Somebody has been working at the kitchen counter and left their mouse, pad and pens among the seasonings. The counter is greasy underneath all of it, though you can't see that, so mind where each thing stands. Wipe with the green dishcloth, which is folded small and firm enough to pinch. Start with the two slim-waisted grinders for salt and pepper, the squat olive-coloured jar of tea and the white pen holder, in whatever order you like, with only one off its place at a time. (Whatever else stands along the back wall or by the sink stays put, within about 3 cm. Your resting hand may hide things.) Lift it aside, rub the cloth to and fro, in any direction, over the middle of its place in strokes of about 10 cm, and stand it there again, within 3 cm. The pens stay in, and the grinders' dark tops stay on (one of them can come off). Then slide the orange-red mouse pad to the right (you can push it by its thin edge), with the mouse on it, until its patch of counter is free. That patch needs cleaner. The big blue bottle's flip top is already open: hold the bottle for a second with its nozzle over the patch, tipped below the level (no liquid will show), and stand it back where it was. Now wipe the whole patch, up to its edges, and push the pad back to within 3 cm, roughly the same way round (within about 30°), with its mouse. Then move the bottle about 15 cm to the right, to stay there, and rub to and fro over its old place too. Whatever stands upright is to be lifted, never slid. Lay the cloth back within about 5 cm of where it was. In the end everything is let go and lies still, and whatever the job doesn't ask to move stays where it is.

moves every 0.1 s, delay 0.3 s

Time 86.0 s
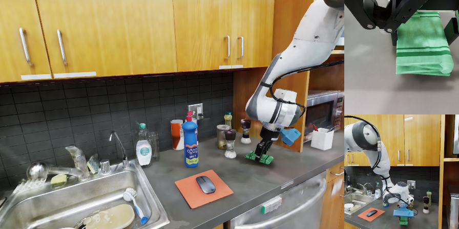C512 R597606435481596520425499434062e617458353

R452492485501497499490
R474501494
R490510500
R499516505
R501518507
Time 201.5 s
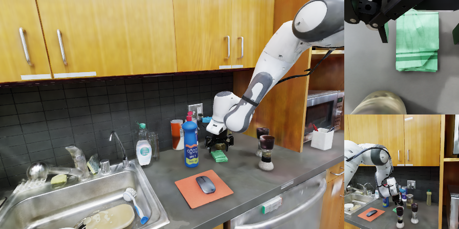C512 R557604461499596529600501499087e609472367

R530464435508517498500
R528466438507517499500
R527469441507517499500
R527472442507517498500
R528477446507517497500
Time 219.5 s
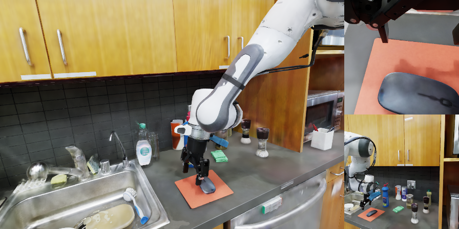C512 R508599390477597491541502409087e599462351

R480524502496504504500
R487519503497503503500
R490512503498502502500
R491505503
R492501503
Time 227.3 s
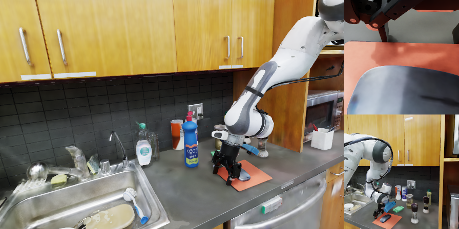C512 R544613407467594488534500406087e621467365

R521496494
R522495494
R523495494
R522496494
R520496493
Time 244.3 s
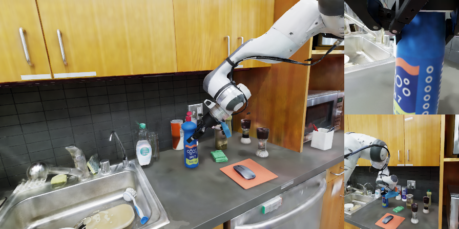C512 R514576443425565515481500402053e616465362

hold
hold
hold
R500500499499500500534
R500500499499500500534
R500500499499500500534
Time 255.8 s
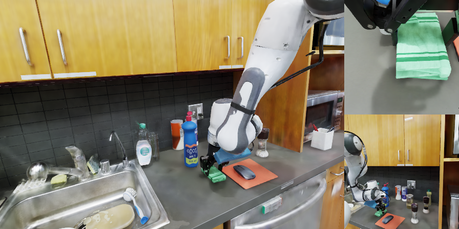C512 R538608417492596525404500471062e587463341

hold
hold
hold
hold
hold
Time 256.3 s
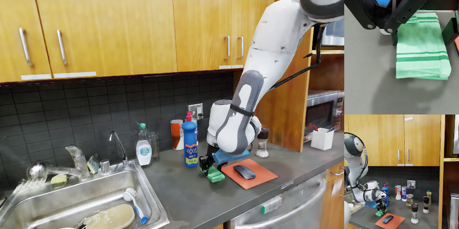C512 R538609419492596526404500471062e586464341

R505500487
R509501475
R514502461
R520502448
R522502445
R526499441e510481469
R532499431498500498490
R530499433497500498490
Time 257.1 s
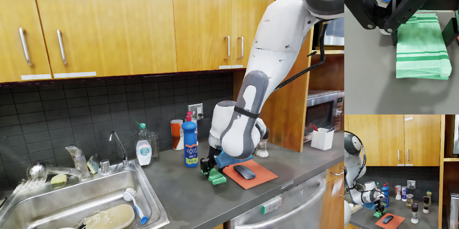C512 R537609414490596528405499470062e585462339

R529499439497500498490
R528496446e514483469
R523496464
R511496486
R500497514
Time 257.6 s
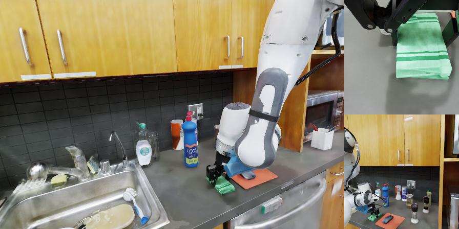C512 R541609399491596528405500470062e586459331

R494498534
R491500539
R487502544
R485505545
R484506541
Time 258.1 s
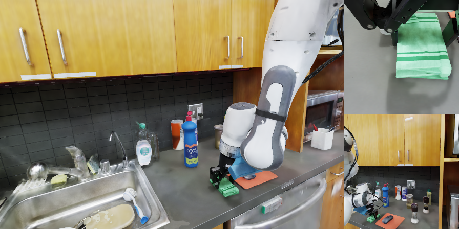C512 R543609397491596527404499471062e587458330

R483506541
R483506540
R490506514
R497507489
R504508465
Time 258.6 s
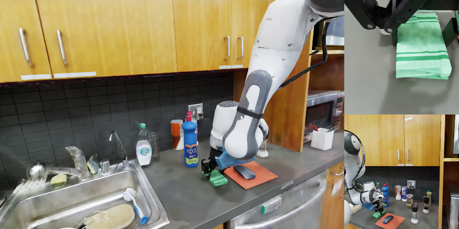C512 R538609413491596528404499471062e586462338

R507508449498499498490
R511507442498500498490e497489471
R515507430498501498490
R518506426497501497490
R521504433497501497490
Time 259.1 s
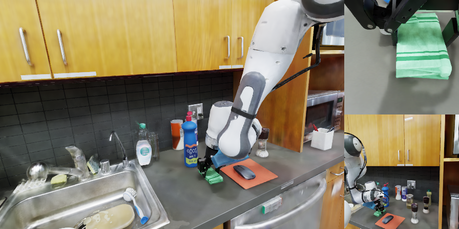C512 R534609414490595528405499470062e584463339

R523504438497501497490
R523504441497501497490
R515503467498501498490
R506501492498501498490
R497499516498502498490
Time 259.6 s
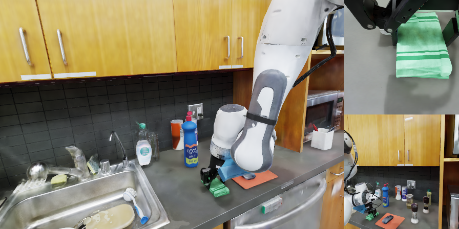C512 R535610395490595528405499469062e583460329

R490500531498502498490
R486500537498501498490
R482502542
R479504543
R479506540
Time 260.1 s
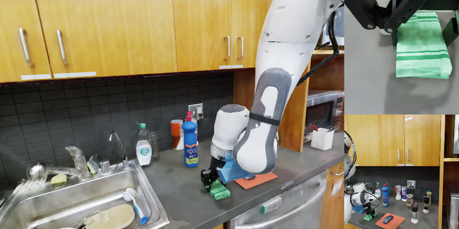C512 R533610394490596527404498471062e583460328

R478506539
R478506538
R487508513498499498490
R495509488498499498490
R503508464498499497490
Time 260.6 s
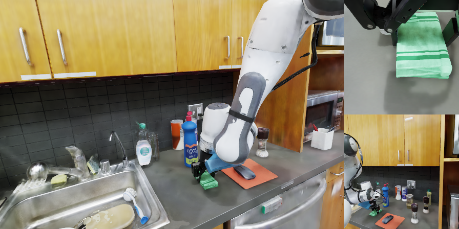C512 R527610410490596528404499471062e581464336

R507506449498499497490
R511506442498500497490
R515506438497501498490
R519508442497501498490
R521508448498502498490
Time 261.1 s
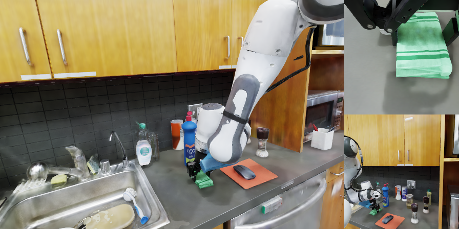C512 R522610409490595528405499470062e579466335

R522507455498502497490
R520508465498502497490
R519508468498501497490
R519506471498501497490e503494484
R520506469498501497490
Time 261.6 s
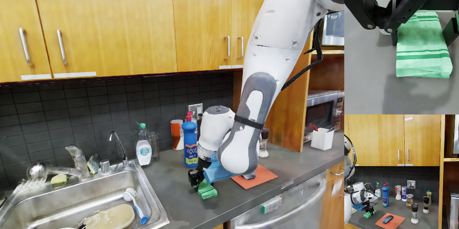C512 R523610394489595528405498469062e579463327

R519505469497501497490
R518503472497502497490
R518502475498502497490
R518502476498502497490
R517503477498502497490
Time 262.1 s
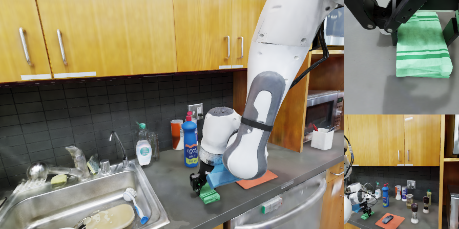C512 R523610389489595528405498469062e579462323

R516503481498501497490
R515502485498501497490
R515501487498501497490
R514501488498501497490
R500500500500500500490
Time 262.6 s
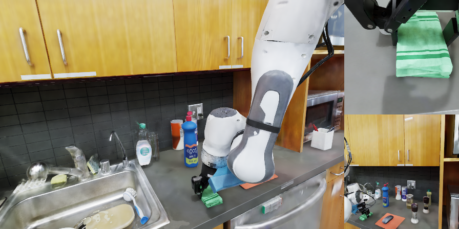C512 R524610385490595528405499469062e579461321

hold
hold
hold
hold
hold
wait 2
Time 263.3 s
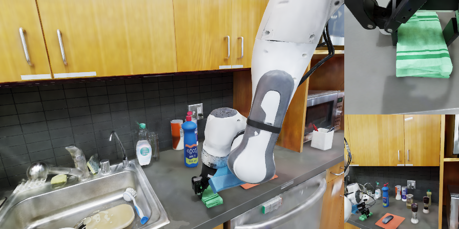C512 R524610385490595528405499469062e579461321

hold
hold
R501500506499500498490
R502500512498500497490
R495501525498500497490
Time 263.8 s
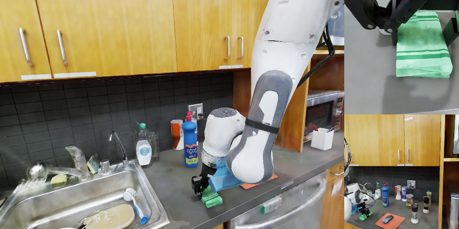C512 R524610385490595528405499470062e579461321

R488502536498501497490
R484502539
R480502542
R478503542
R478505539
